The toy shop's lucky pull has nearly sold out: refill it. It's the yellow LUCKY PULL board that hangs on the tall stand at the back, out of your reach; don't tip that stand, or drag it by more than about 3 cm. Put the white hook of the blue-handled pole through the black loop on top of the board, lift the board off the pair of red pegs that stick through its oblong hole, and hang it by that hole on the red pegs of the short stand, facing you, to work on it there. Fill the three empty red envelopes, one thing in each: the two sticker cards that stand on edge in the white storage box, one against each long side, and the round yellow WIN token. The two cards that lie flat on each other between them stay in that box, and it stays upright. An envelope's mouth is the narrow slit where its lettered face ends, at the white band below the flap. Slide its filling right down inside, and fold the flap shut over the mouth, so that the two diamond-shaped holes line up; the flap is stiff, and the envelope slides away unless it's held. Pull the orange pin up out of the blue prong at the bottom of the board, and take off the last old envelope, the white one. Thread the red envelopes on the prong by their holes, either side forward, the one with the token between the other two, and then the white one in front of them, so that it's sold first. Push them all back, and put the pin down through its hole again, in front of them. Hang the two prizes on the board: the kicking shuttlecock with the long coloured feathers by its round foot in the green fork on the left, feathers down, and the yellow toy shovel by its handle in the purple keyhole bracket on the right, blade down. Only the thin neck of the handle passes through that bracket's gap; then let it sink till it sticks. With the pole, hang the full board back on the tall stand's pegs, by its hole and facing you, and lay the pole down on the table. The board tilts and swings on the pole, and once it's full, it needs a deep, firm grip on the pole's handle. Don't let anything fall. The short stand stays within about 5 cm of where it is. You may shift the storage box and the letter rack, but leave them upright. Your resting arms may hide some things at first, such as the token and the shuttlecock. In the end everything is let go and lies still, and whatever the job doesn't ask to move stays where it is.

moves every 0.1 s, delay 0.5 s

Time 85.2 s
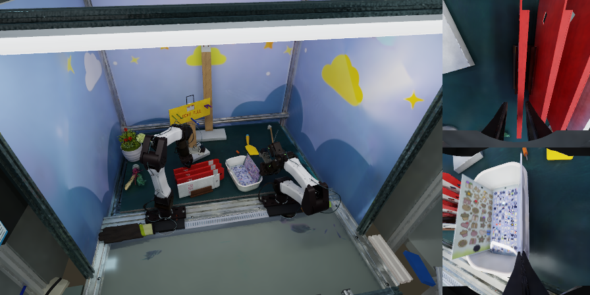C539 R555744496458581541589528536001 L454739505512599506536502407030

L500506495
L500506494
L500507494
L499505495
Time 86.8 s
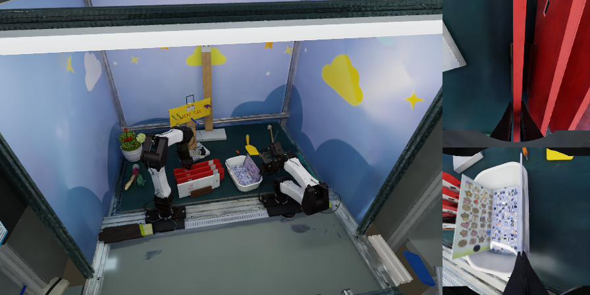C539 R555744496458581541589528536001 L454743503510599504536500407010

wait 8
R502493495497497500500 L497489494497500501492
R503486491495494499500 L495478488495500501492
R505474493496495499500 L498466489496502500492
R506468496497496499500 L502456492498504497492
R511468500499499496500 L503451497501508493492
R515469502499502494500 L503450501504510490492
R510468501501498491500 L502449509508512488492
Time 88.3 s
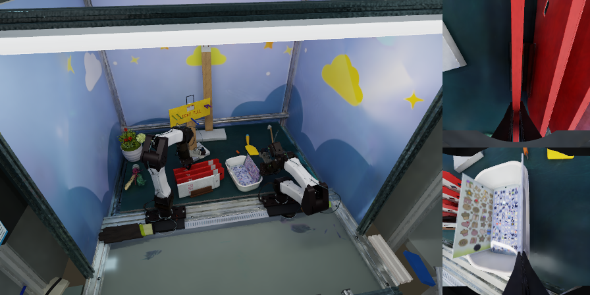C539 R556744496458582540589529535001 L453743503510599503536500407009

R507467501502495488500 L501448515512512487492
R506464500505491485500 L504453518515514487492
R507462500507489482500 L508459518517516487492
R512468497508487480500 L515468515517519488492
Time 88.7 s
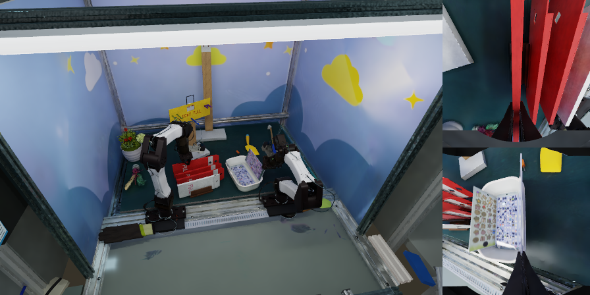C539 R558733497459582540590528534001 L453732503511599503533500406009

R515474495508486479500 L520474516518521489492
R518484491507485478500 L527480522521523489492
R518489489506482479500 L533485526523524490492
R517494488506481480500 L539496527521524491492
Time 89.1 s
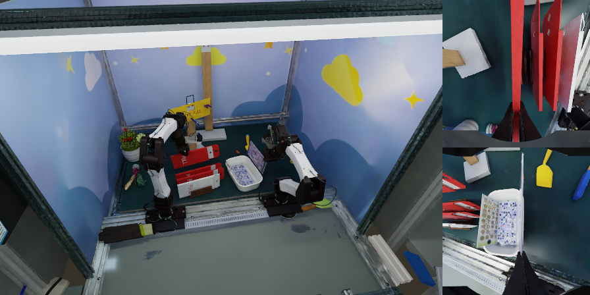C539 R559719499464583543590518540001 L452720508520597512525507403009

R515497487506481482500 L544503527519524493492
R512499489504485485500 L537501524516519494492
R510500487505483486500 L530505522511515495492
R509502486505480486500 L525509518507511497492
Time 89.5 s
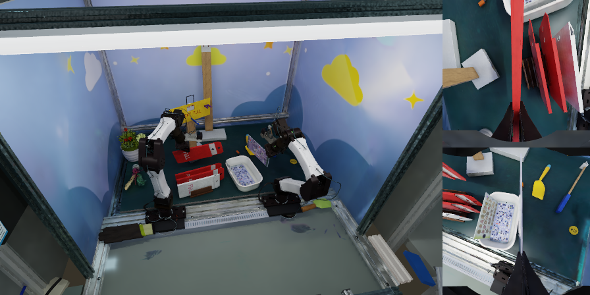C539 R561710498471583548586501551001 L455717511529594518511516402009

R509505483506478486500 L519506514504508497492
R508508482506477487500 L514501510504506497492
R503511483505478489500 L509495508504504497492
R498515484504478491500 L508493507504503497492
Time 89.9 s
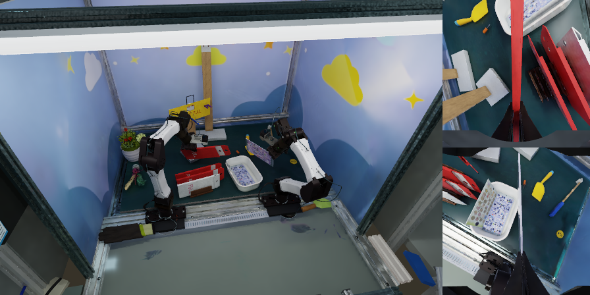C539 R565708495475584548574485565001 L465719516537590524491530405009

R484516483504474495500 L507494506503503497492
R474517483504472498500 L507494505503503497492
R464511489504476502500 L506494505502502497492
R465504500504489506500 L505495504502502497492
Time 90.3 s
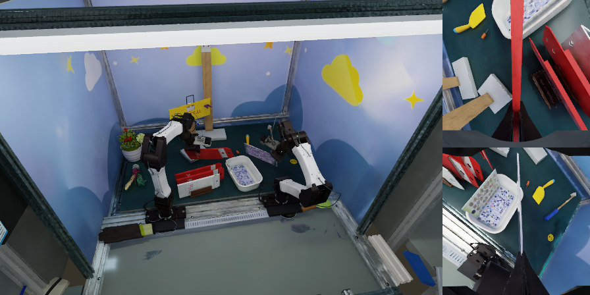C539 R568708491477583551559470575001 L469723519539589524484532407009

R469498511504503509500 L504495503
R480498517503512508500 L503495503
R481497519503508506500 L502496502
R483497520503505504500 L501497502
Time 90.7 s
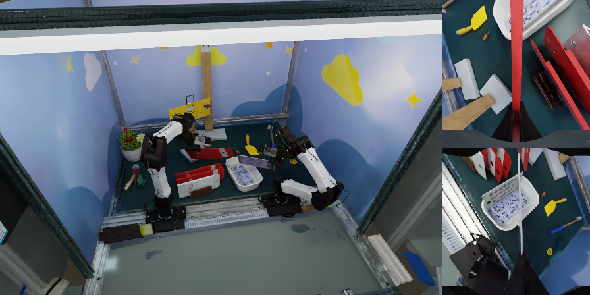C539 R561713483463582543525464590001 L470723519540588525483534407009

R483497520503502503500
R483498515502498501500
R486499512502497501500
R490500511501498500500
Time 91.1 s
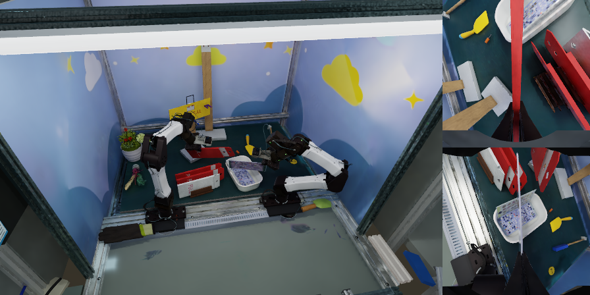C539 R553714483454579540518464592001 L471722520542587525482535408009

R493501511501500500500
R494502511501501499500
R495502511501501499500
R496502511501502499500
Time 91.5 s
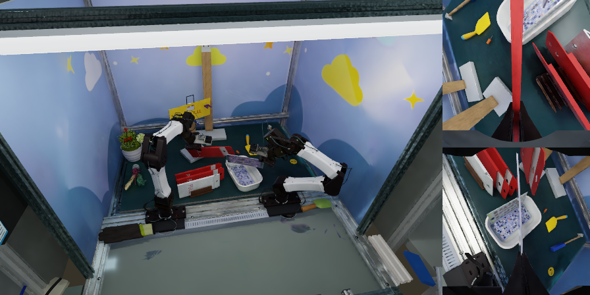C539 R550713488455577544525463590001 L471722521542587526482536408009

R497502508
R496502505
R497502504
R497503504
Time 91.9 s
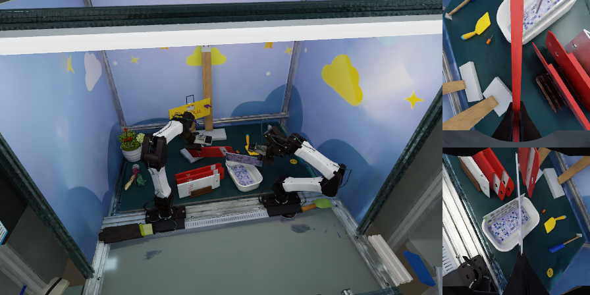C539 R549712491455577545527463589001 L471722521542587526482536408009

R497503504
R497503503
R497502503
R498501502
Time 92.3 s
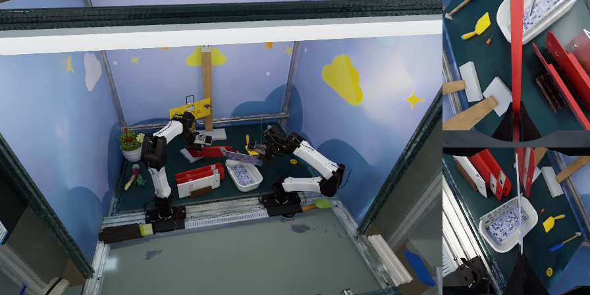C539 R549712492456577546529463588001 L471722521542587526482536408009

hold
hold
hold
hold
hold
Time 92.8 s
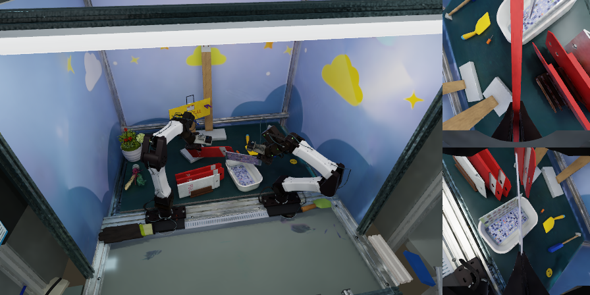C539 R548713493456577546528463588001 L471722521542587526482536408009

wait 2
R498497505
R495494509500500501500
R494492514500502502500
R493489516501503503500
R490488514501501504500
R488487512502499504500
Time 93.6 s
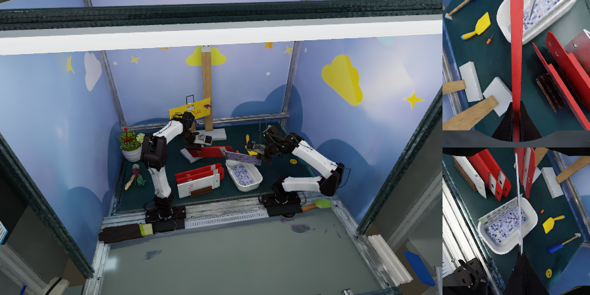C539 R548713493456577547528462588001 L471722521542587526482536408009

R485489509501497504500
R484490507501495503500
R486493507501496502500
R489496507500496501500
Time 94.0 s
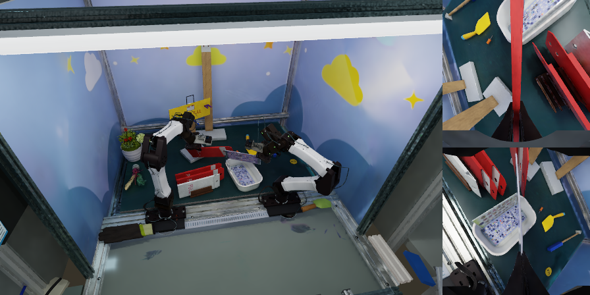C539 R547714497460579547531463588001 L471722521542587526482536408009

R498498506500501499500
R506500506499505497500 L501499499
R503493503498506494500 L502499498
R499486500497506492500 L501499499
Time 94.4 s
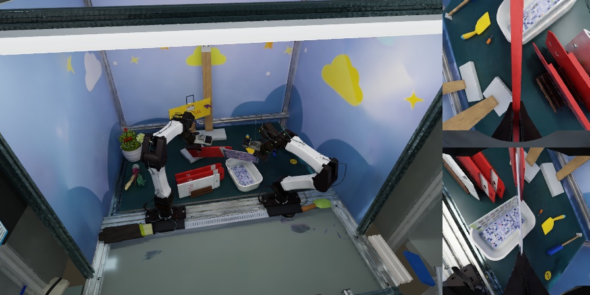C539 R545714500459579546530464589001 L471722521542587526482536408009

R493480498497506490500
R490478496497505490500
R487478498498504493500
R484477500499504496500
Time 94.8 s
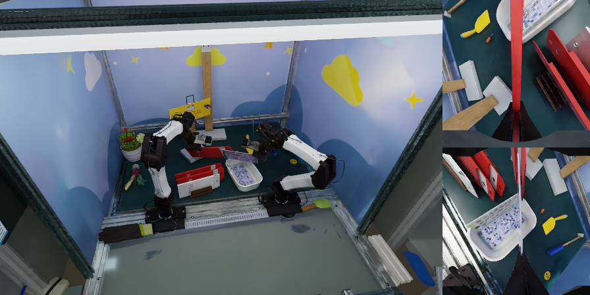C539 R544715501462581544528465589001 L471722521541587526482536408009

R482481502500503499500 L502499500
R479484503500502501500 L504499499
R473487507501500505500 L505498499
R467488510502500507500 L505498499
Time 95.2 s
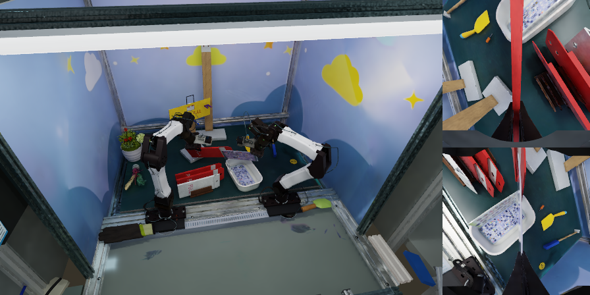C539 R541711502475587542525464590001 L471722521541587526483535408009

R469489508502499508500 L506498498499502497492
R466490508502499509500 L508497497499502496492
R464490508501498510500 L510496496499503496492
R462490509501498511500 L510496496500503495492
